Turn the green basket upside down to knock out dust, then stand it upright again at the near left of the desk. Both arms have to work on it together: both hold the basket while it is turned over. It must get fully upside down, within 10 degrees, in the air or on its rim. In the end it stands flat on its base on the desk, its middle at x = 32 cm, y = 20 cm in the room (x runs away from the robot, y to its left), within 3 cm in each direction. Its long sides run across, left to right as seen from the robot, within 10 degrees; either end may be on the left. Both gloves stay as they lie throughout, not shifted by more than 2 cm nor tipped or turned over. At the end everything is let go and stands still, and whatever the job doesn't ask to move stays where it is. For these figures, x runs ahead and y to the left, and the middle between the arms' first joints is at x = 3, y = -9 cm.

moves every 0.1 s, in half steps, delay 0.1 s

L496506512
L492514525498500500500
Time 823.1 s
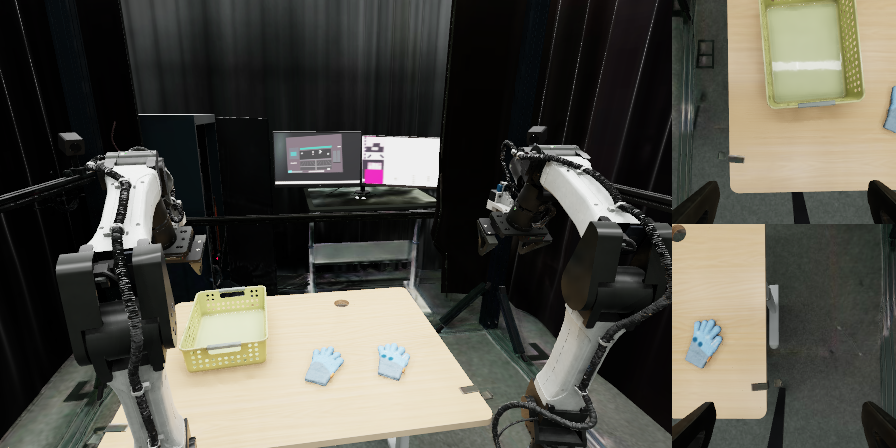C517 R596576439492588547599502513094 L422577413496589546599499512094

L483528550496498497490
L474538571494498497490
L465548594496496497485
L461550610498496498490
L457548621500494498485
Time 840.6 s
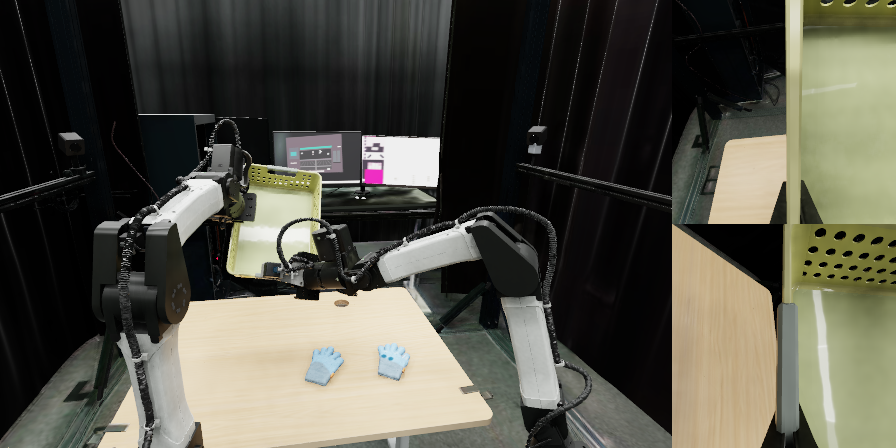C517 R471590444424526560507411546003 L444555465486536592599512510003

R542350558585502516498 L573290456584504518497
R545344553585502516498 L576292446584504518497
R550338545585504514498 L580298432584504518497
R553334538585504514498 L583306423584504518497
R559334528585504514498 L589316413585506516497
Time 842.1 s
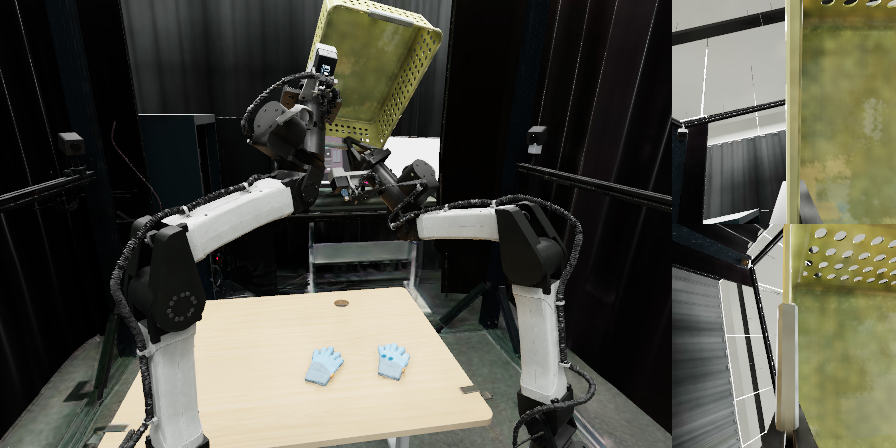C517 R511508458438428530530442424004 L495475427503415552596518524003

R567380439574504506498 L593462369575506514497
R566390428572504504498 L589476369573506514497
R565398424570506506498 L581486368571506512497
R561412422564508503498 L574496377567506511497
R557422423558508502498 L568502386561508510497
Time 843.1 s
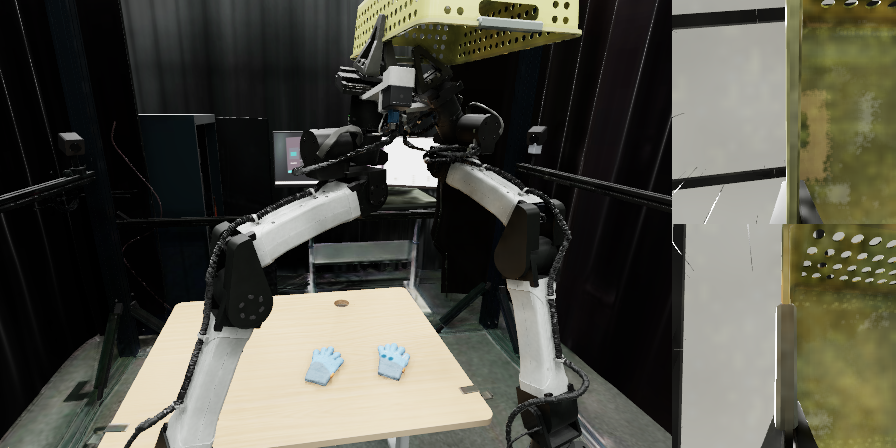C517 R539470427446421472522519404004 L520469383514405474597508522003

R486510526495500493498 L511502510
R481514534491498493498 L508500517494498501497
R481514538491498493498 L505500519492498501497
R481514538491500493498 L505498519490498501497
R479514537491500493498 L505498519490498501497
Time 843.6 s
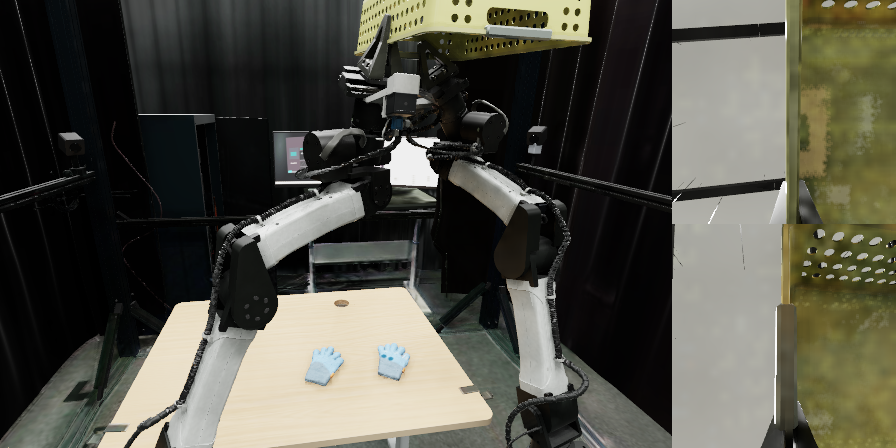C517 R540470426446421470521521405004 L520469382514405470597507522003

R481514538489500492498 L505498519490498503497
R481512536491500493498 L505498519490498503497
R481512534491500493498 L504498517490500503497
R484510528493502495498 L504498513492500503497
R489506521495504495498 L505498507495502503497
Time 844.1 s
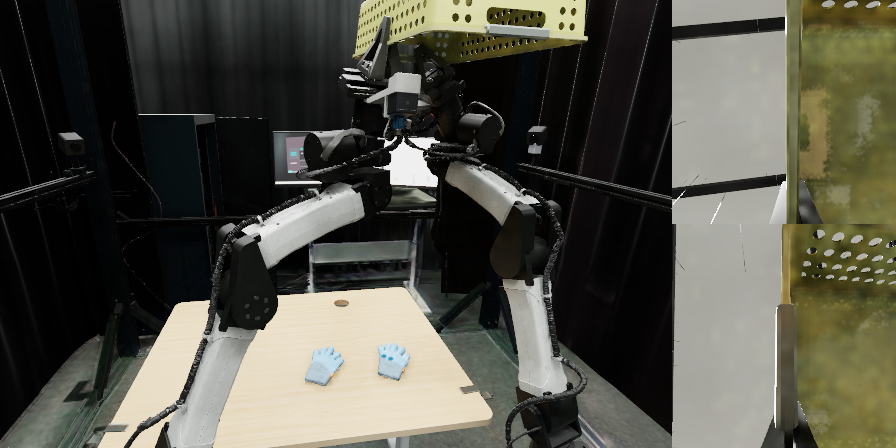C517 R538471429446421471524518405004 L520469384513404474597507524003

R492502511497504495498 L506496503
R493500509496504497498 L506496501
R495500509 L506498499
R495500507 L506498497499502506497
R495500505 L508498497499502506497
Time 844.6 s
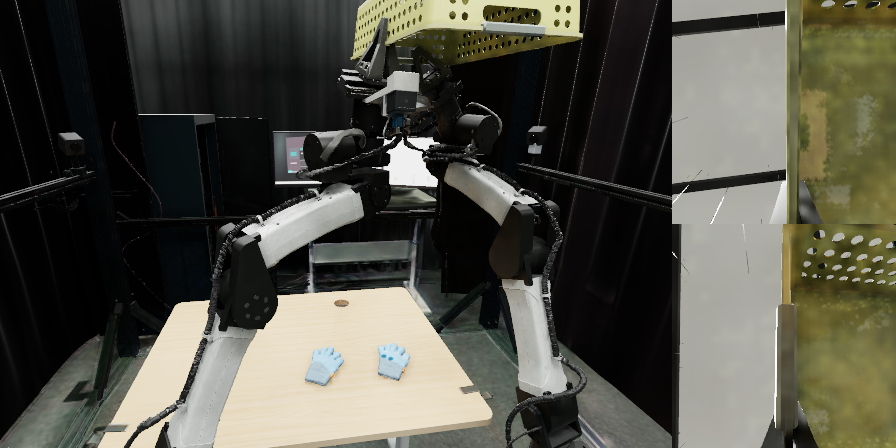C517 R538471429445421472524517405003 L520469385513404475597506525003

R497500506 L508498497499502506497
R497500506 L508498497
L509500495
L509500495
L509502495
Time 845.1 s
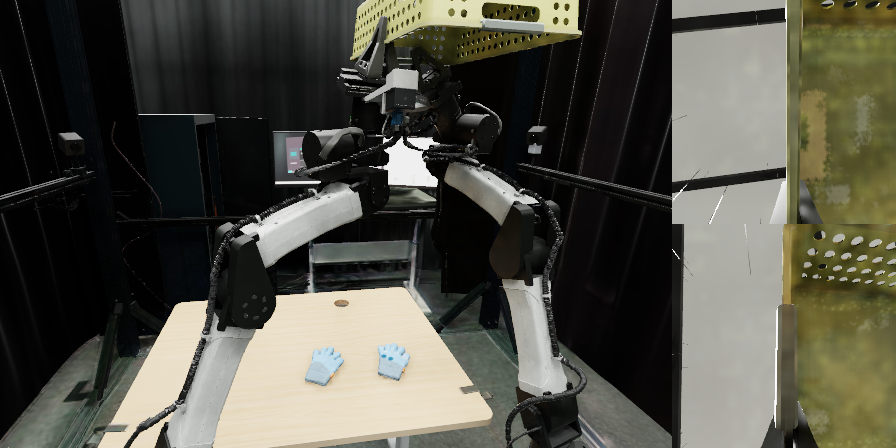C517 R538471430445421473524516404004 L519469385513404476597507525003

L509502495
L509504495
L508504497
R494510515494502497498 L503502508496502501497
R488518527488502496498 L499502520490500499497
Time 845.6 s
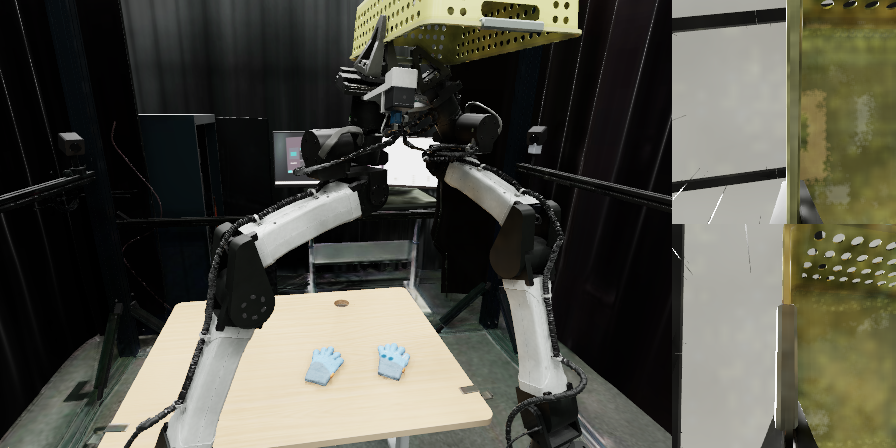C517 R538471430445421473524516404004 L519468385514404477597508524003

R477534547475500492498 L488500543477500495497
R467548564465498489498 L479498564467498493497
R455564581453496487498 L468498588453496489497
R445574591444494484498 L457498603445496486497
R439586591436494481498 L448502612438494483497
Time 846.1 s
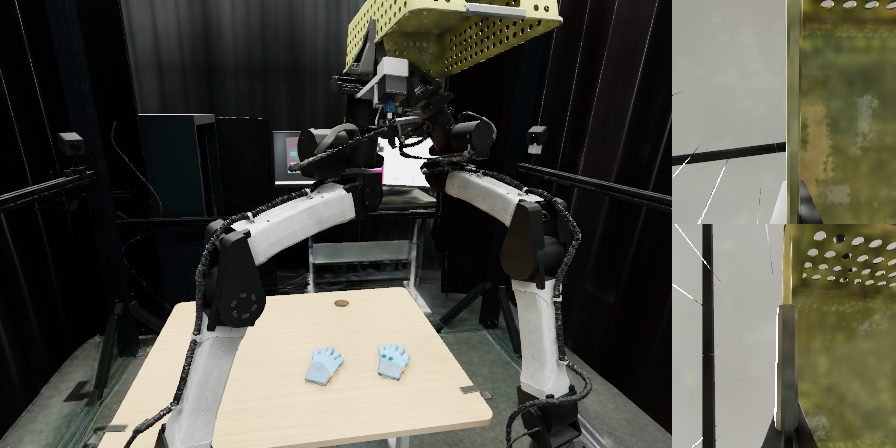C517 R533480439441420490525493403004 L515468396509400498597508524003

R438592584432494481498 L443506617434494481497
R440598572430496478498 L438516615432496481497
R441602562430496478498 L436522612432496479497
R441606550430498478498 L430534609432498479497
R444608541432498479498 L431542606432498479497
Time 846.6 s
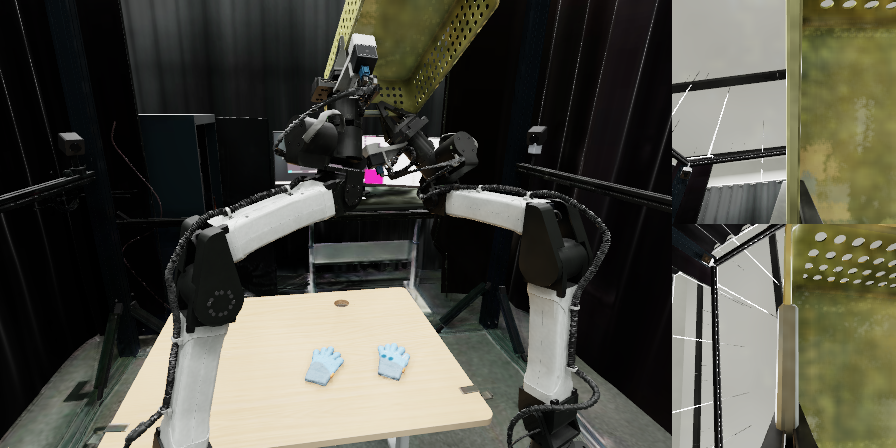C517 R523499453431432524523449417004 L503471418497410543597507523003

R446610527432500479498 L428556599435500477497
R449612517435500477498 L427564593435500475497
R455612506435502475498 L426578585437500473497
R456612496437502475498 L427588577439500471497
R459612486439502473498 L428598567441500472497
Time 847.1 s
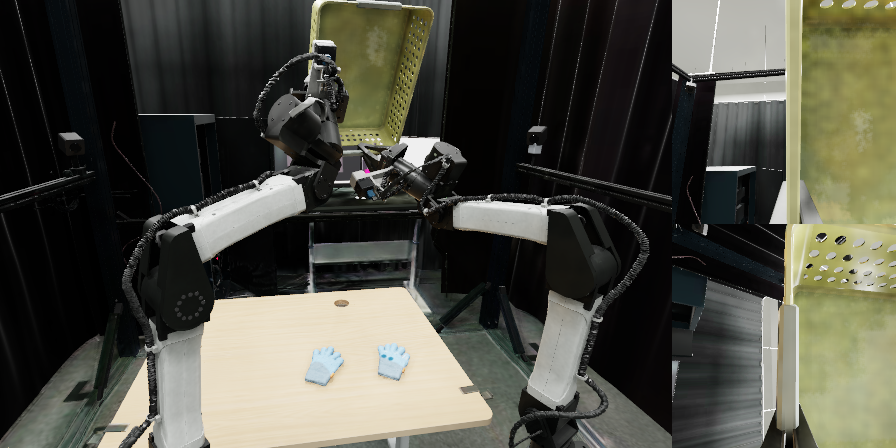C517 R514520456422458547512417446004 L490484435485436575598502521003

R464610481441502474498 L432604557443500472497
R469606474445502474498 L435610548448500471497
R472602470449502475498 L440612538451500473497
R476598466451502477498 L444614529453498473497
R479590463455502478498 L448616523455498474497
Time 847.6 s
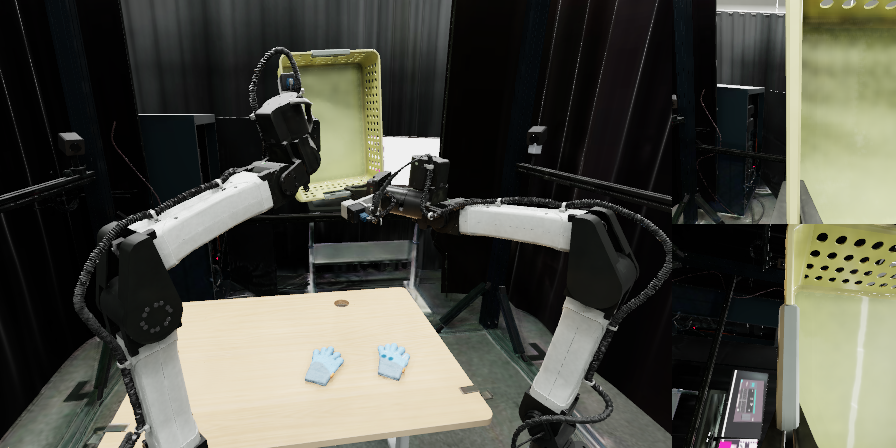C517 R507544451417497555494401485004 L475508445474476594596491525003

R481588459455502478498 L451618515457498474497
R482584455457500476498 L452620510457498474497
R483584447453500475498 L453628502453496471497
R484582443451500475498 L454632498452496471497
R484576439449500475498 L455632488450494471497
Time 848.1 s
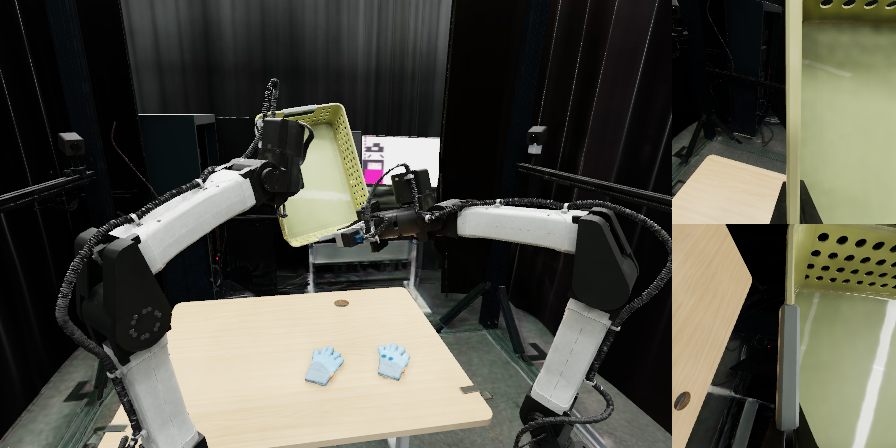C517 R504569440418537544472407524004 L465540446469522593592483535003

R482568439449498473498 L454628482452494471497
R481560445451498475497 L459622476452492471497
R481556447451496475497 L461618472451490473497
R483546449451496477497 L468608469451490475497
R484540453450496479497 L474606470451492475497
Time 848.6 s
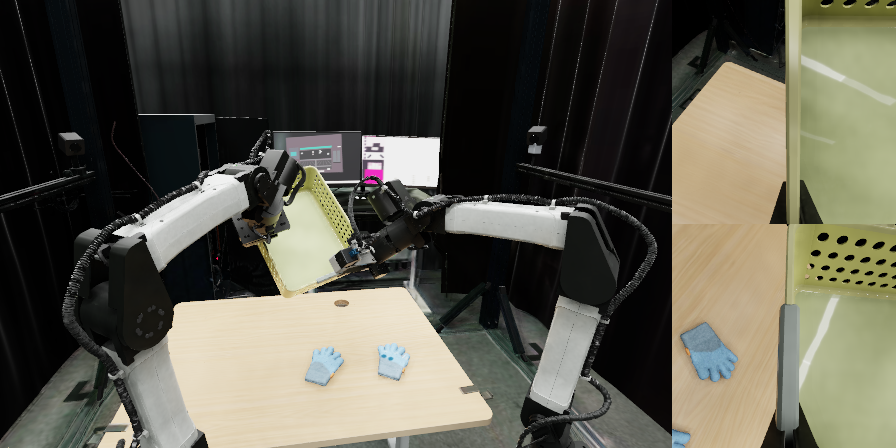C517 R503585425427565520452430554004 L458568437472561574586481548003

R486536458450498479497 L478604471451492475497
R487534460449500477497 L482606471451494475497
R486522468452500479497 L485590476455494478497
R485514476454502480497 L486576482456496480497
R482514483462502483498 L486566486466496483497
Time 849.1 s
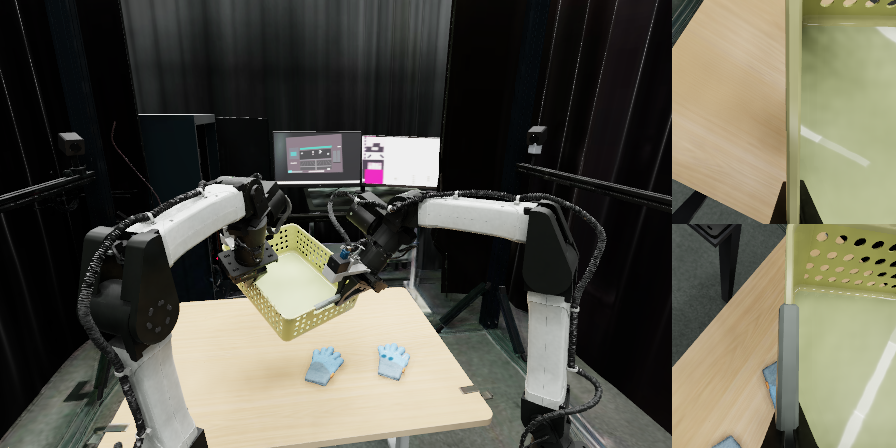C517 R502595411441578480436470571004 L454593423482591537577490563003

R481520489470500486498 L486564488472496486497
R478528497485498492498 L483556494489494492497
R477532507499496496498 L480546501502492498497
R472532516510494501540 L473534506514490502497
R464530523515492508540 L466520513521490507497
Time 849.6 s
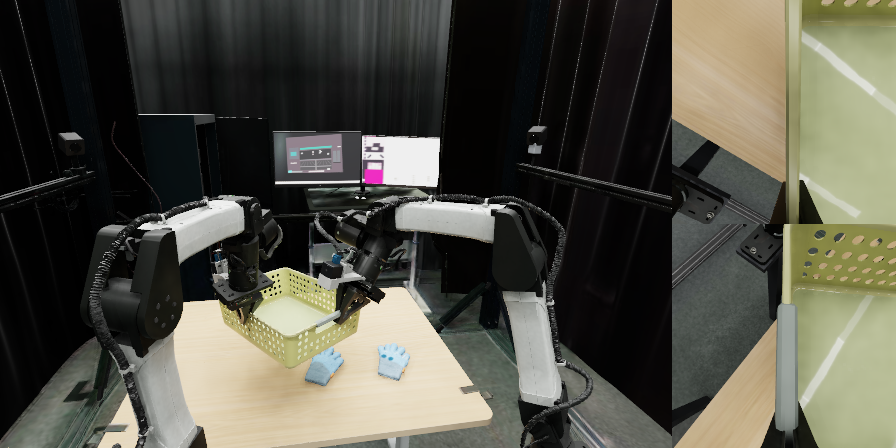C517 R503602405453579460429492570017 L454607411490599513571498571003

R458528525517494510529 L462512523527490510497
R450528523516496512505 L463508537531488508497
R449506521516498514500 L462508543535488507497
R448484523516500516500 L461510547537488507497
R449452531518502517500 L461508551539488507497
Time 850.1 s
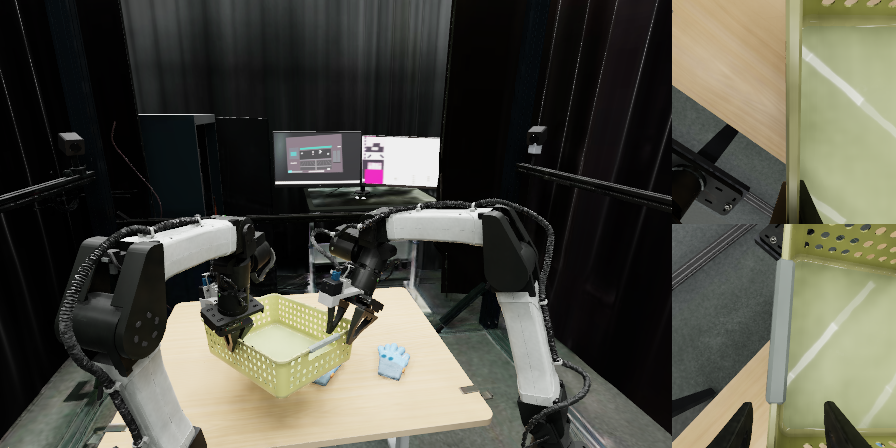C517 R503608402458580456423494563046 L450614400488599506568504573003

R448426537516500516500 L460506555539488507497
R470416538516502516500 L458498555539480509497
R498422532512506514500 L456494553539472511497
R533430525509508509500 L459488551539462511497
R548422529511510512500 L459486547539454513497
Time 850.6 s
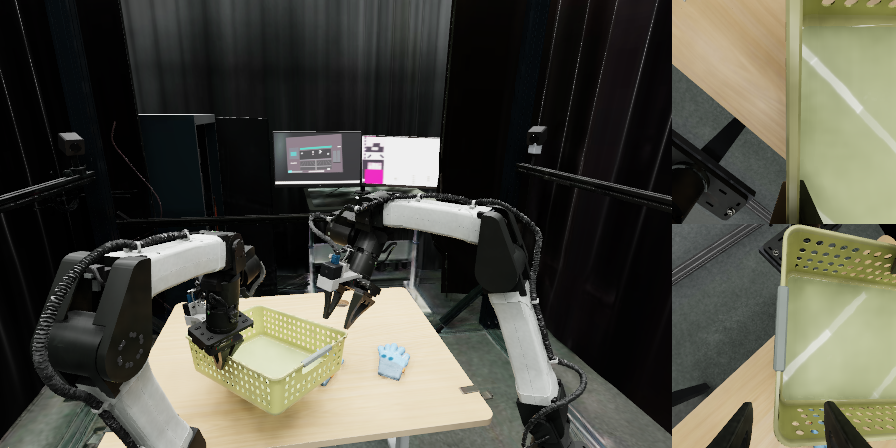C517 R503599403460580455419493559046 L446618394486599505560504580003

R550402547523512525500 L460486543536444515497
R549386557533510537500 L457488536534436515497
R552382564543508542500 L455488530530432516497
R555386568547508543500 L454490526528430516497
R560398575549506539500 L453490530526432518497
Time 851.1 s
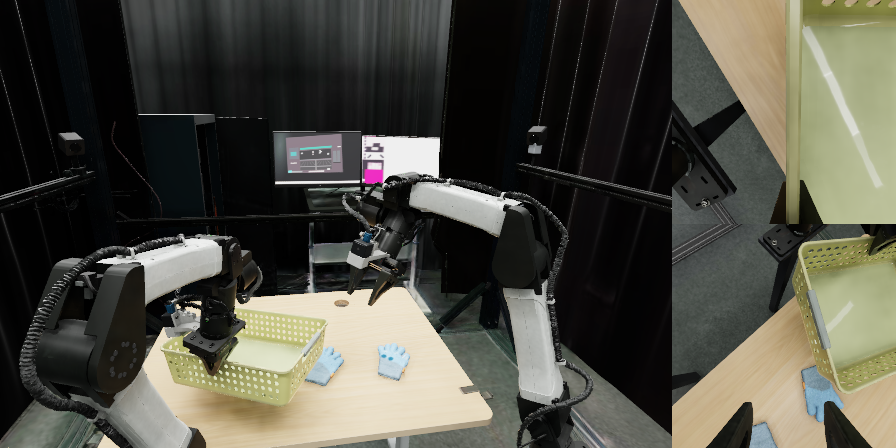C517 R515588411451579464422478559046 L444619391482598503529502596003

R562406579552506535500 L453490534526436518497
R558414579548512529500 L454490538524446517497
R556418576543518524500 L458490543522454517497
R548424565536522519500 L461492547522466517497
R538430558528524516500 L463490551522474517497
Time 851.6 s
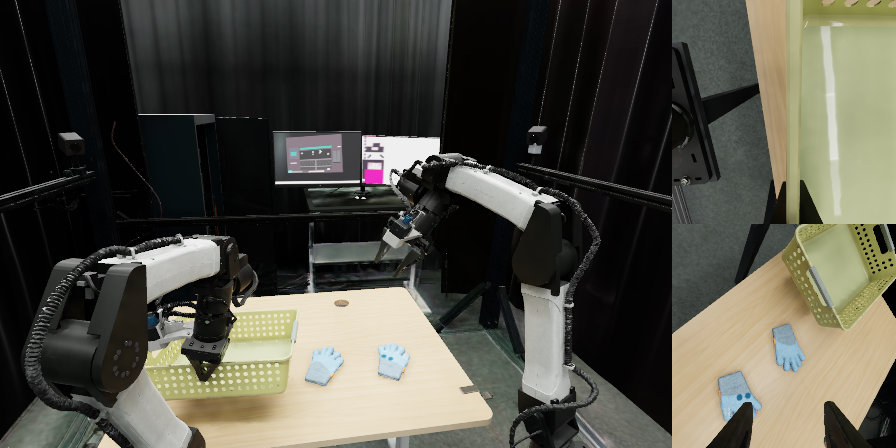C517 R530578426439578485429455555046 L441619387479598496493503600003

R521442537522520513500 L466490556522484517497
R509448523519516511500 L466490556522490517497
R500452516517512510500 L468488558522496517497
R500454516515512510500 L468488558522498517497
R500454516515512510500 L468488558520500517497
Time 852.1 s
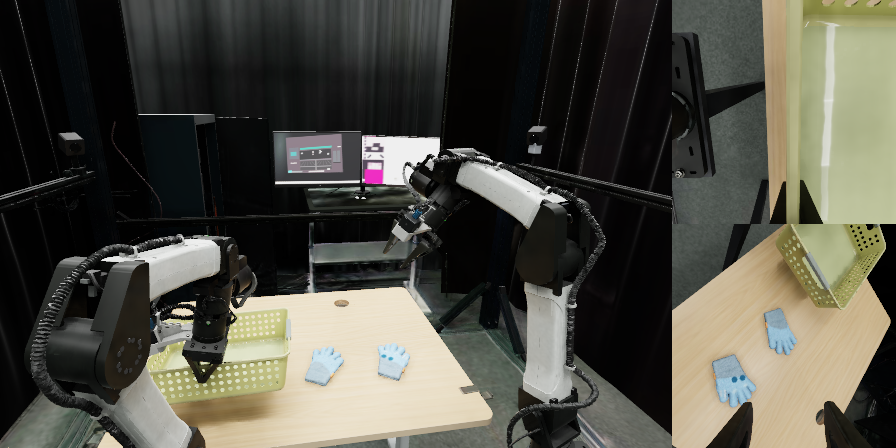C517 R533577429437577489432452555046 L440619387478597494485503599003

R500454516515512510500 L472488557520500515497
R500460516513512510500 L480488554523502511497
R498470514511512508500 L487490547521504509497
R496484516507508505500 L493494535516504504497
R491494519506506503500 L498496526512504502497
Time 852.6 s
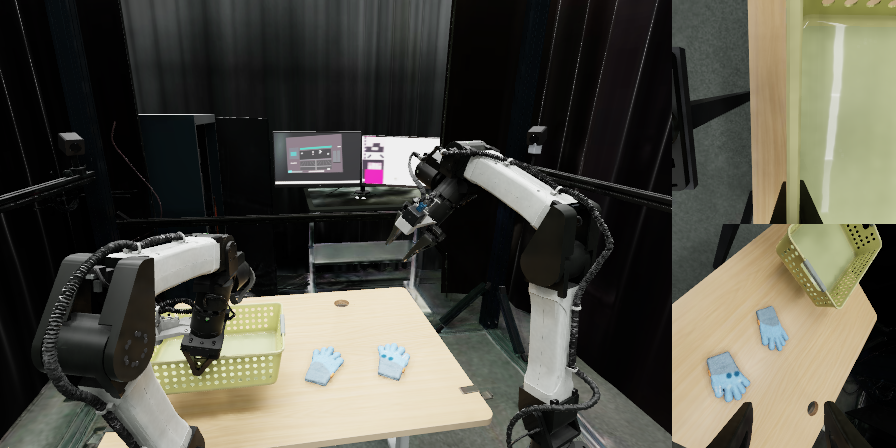C517 R534571428435576495435448556046 L436618392472596499484497599003

R491500521506502503500 L500498516506504499497
R491502519506500503500 L501500508
R492502517506500501500
R494504515
R496504512
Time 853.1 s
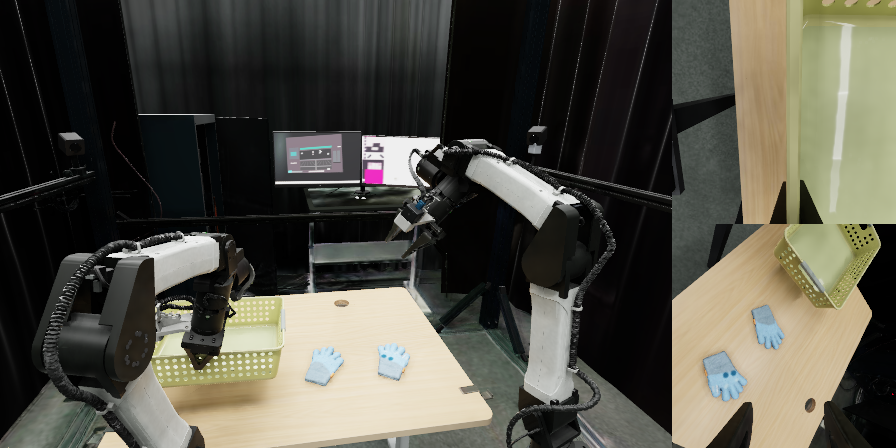C517 R533570429434575497437446556046 L436617394472596503486493599003

R497506508
R497508506
R499508506
R499508504
R500506500
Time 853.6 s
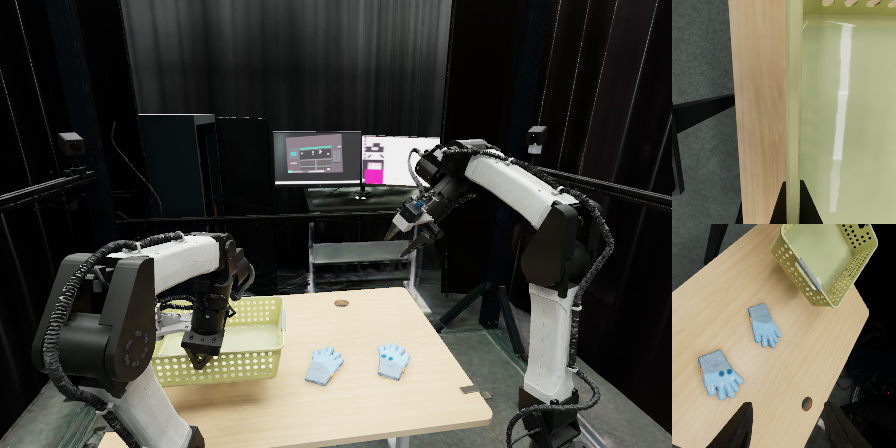C517 R533571430434575498437446556046 L436617394472596503486493599003

hold
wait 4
L502510498
L502520498
L502540498
L503562496500498498497
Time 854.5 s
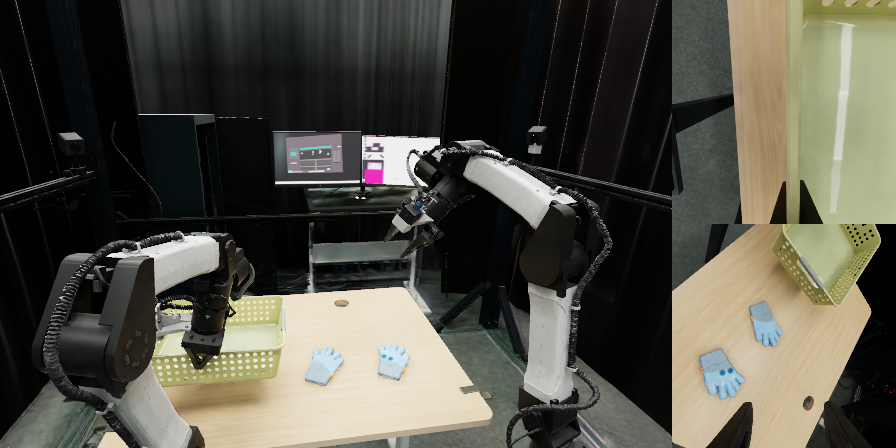C517 R533571431434575498437446556046 L436618395472596504486491599003

L501582492
L503588494499498496497
L502582500
L503578505
L503570505
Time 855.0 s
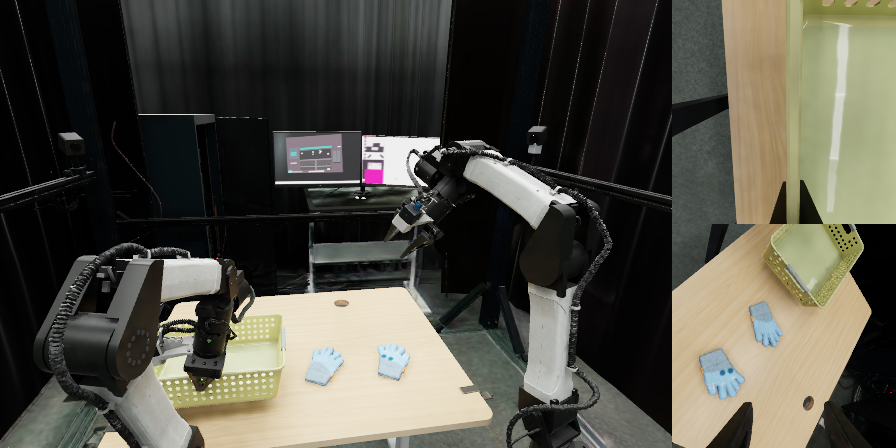C517 R533571431434575498437446556046 L436632394473596502485493599003

L504562503
L502550500
L503542496
L501532494
L501528490
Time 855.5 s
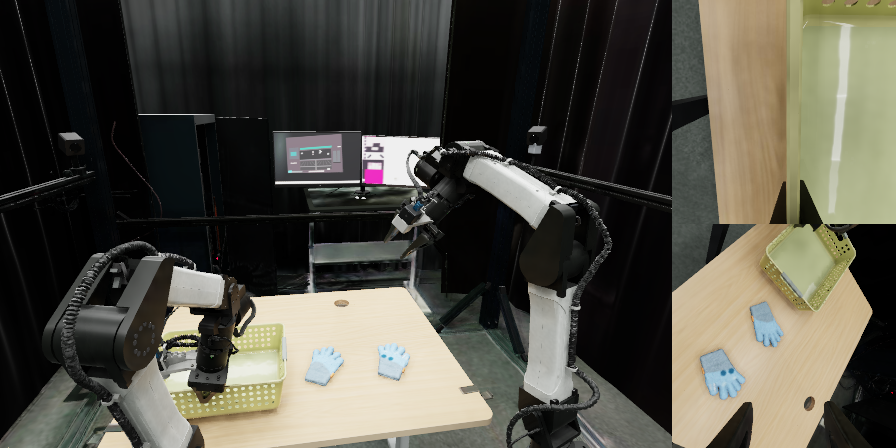C517 R533571431434575498437447556046 L436639395473596504485491598003

L502522488
L500522486
L500520484
L500520484
L500516484
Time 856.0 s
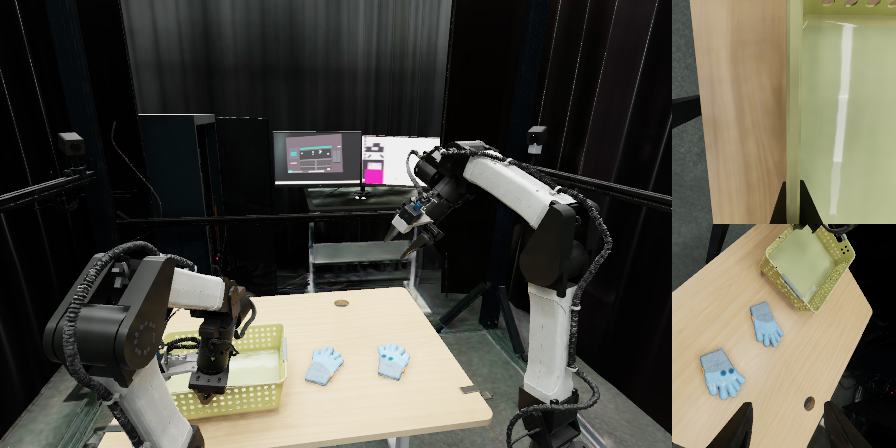C517 R533571431434575498437447556046 L436640395473596505485491598003

L501510492
L500504498
hold
hold
hold
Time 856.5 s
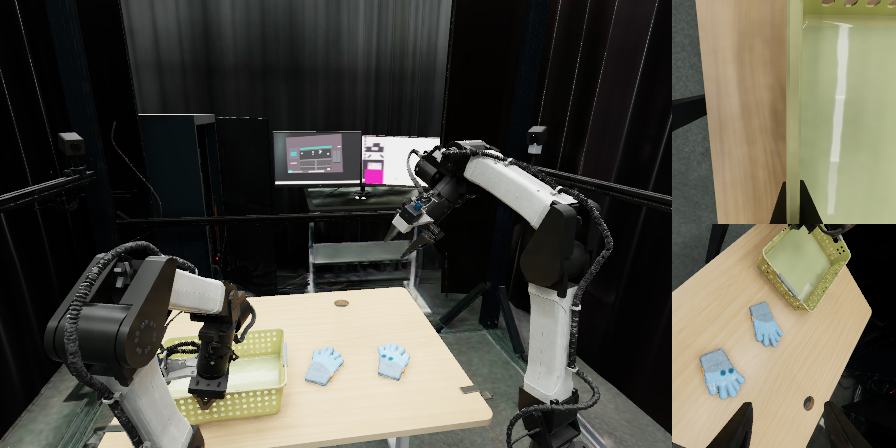C517 R533571430434575498437446556046 L436641394474597503485492599003

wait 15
L498500498500502500540
L498500498500502500540
L500498500500500500529
L501492506504500501505
L501492506
L501492506
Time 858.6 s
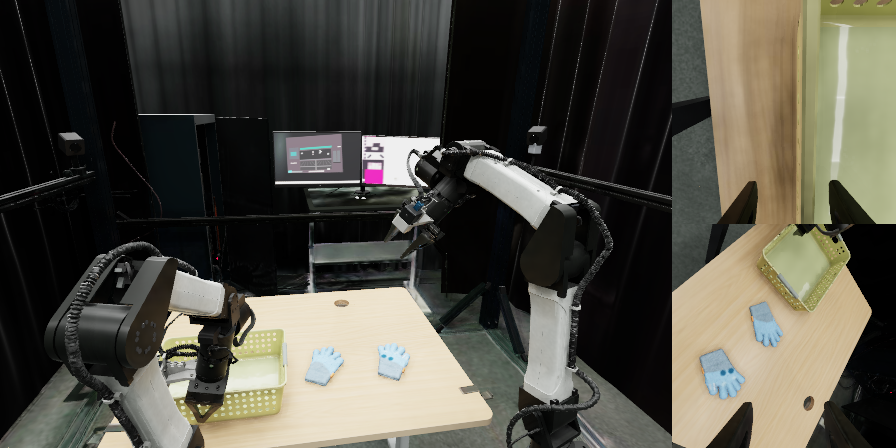C517 R533571430434575498437446556046 L436642393474596502486494599045

L501492506
L501492506
L501492506
L501490506
L501474506
L501460504
L502432500
L499414490
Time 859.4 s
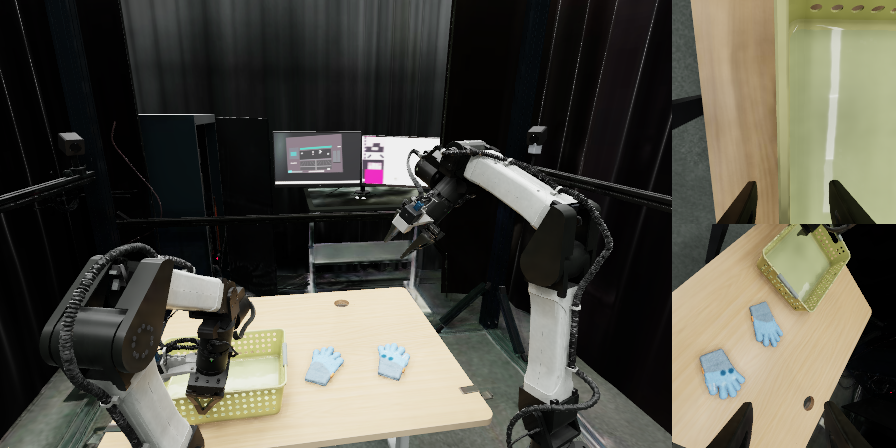C517 R533571430434575498437446556046 L436637396474596507486489598045

L499398482490498501500
L496392473488498500500
L494402467486498502500
L495416463484498502500
L497442461482500501500
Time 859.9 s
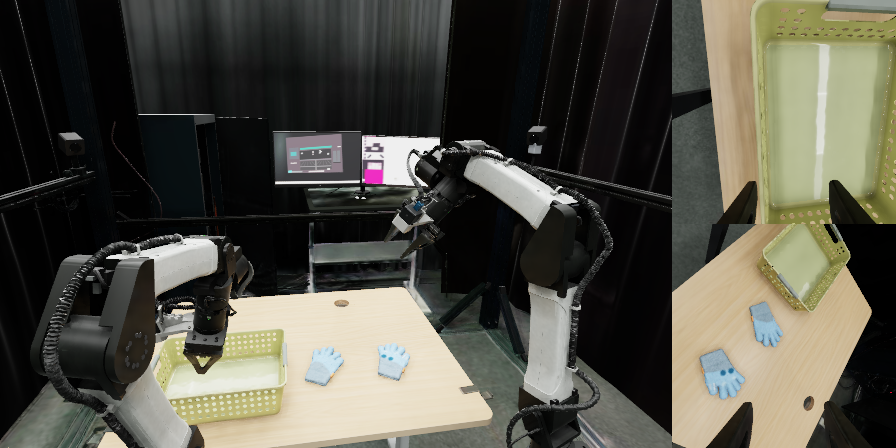C517 R533571430434575498437446556046 L437617399475596511486485598045

L497462465484498502500
L498486469484498502500
L497496475486498502500
L499502482488498500500
L498502488490498501500
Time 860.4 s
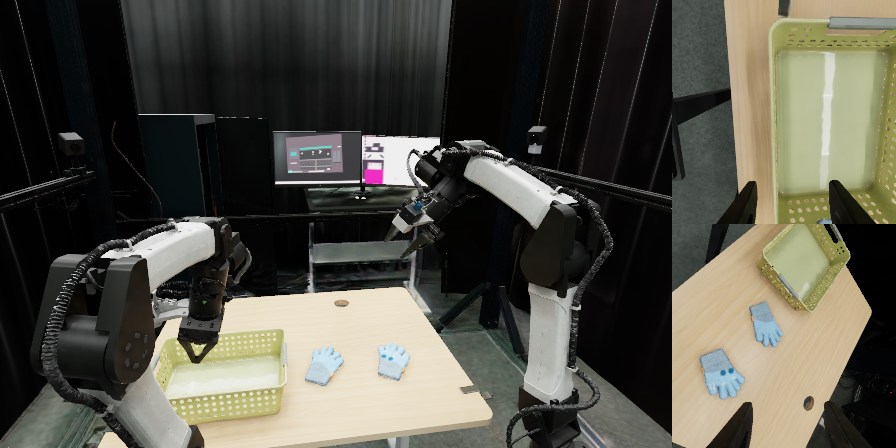C517 R533571430434575498437446556046 L436610396474596507486489598045

L499502490492498501500
L501502492492498501500
L499502492494498501500
L499502496
hold
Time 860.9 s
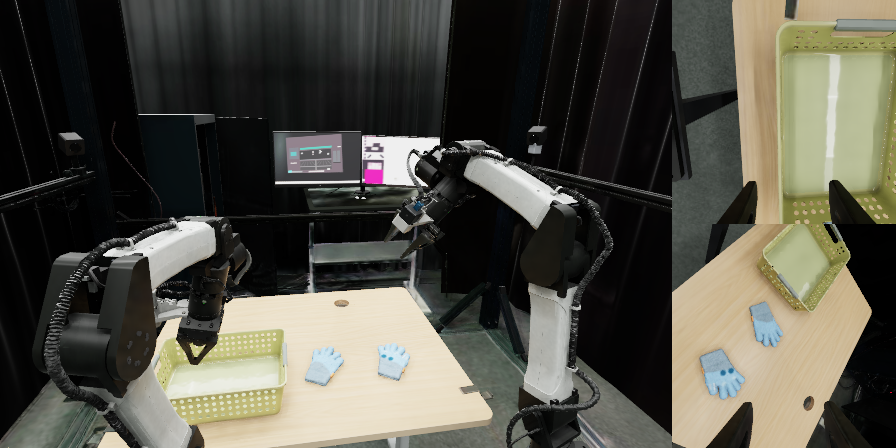C517 R533571430434575498437446556046 L436610395474596504485492599045

hold
hold
hold
hold
hold
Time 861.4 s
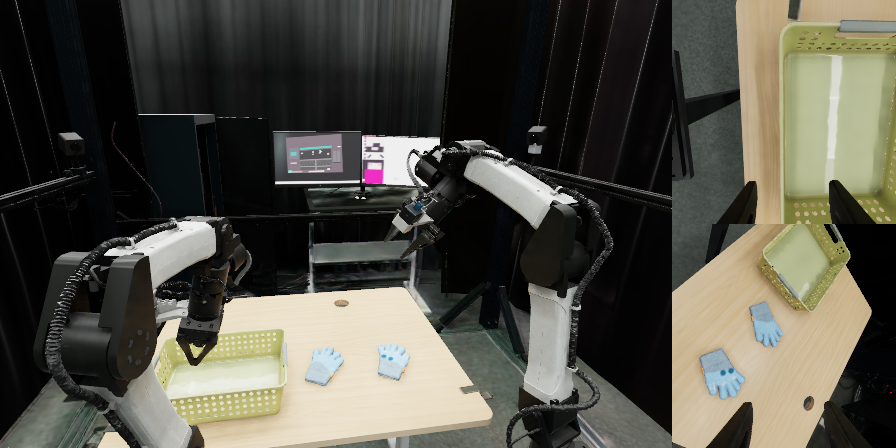C517 R533571430434575498437446556046 L436610394473596503485493599045

hold
hold
hold
hold
hold
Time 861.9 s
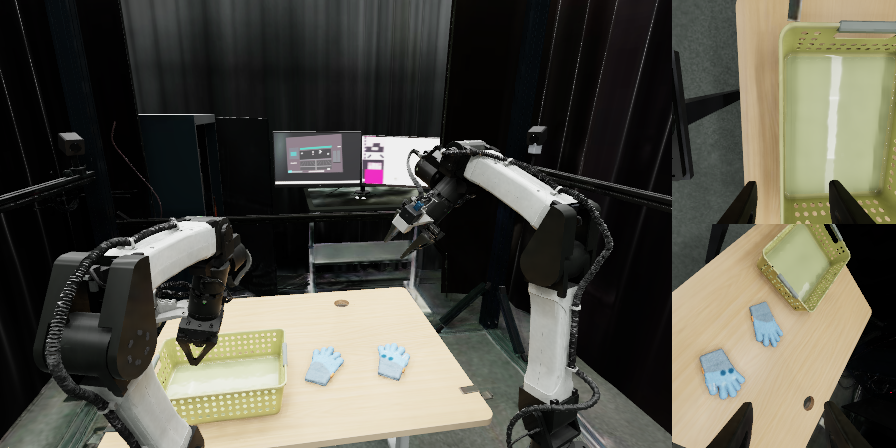C517 R533571430434575498437446556046 L436610394473596503485493599045

hold
hold
hold
hold
hold
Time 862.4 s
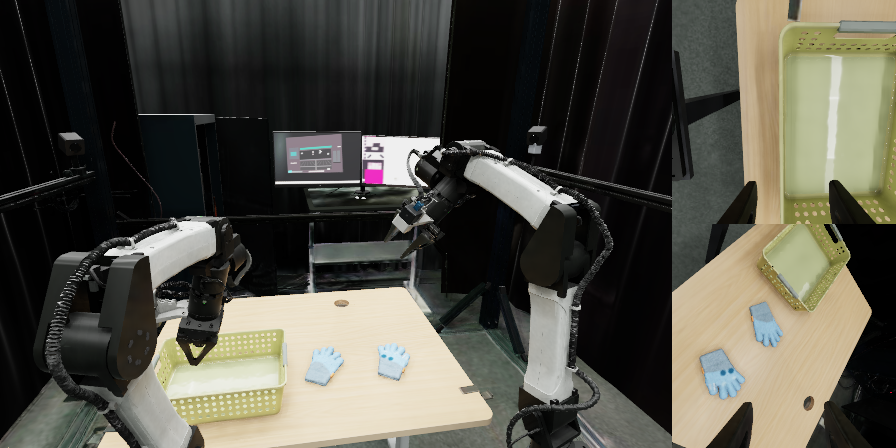C517 R533571430434575498437446556046 L436610394473596503485493599045

done
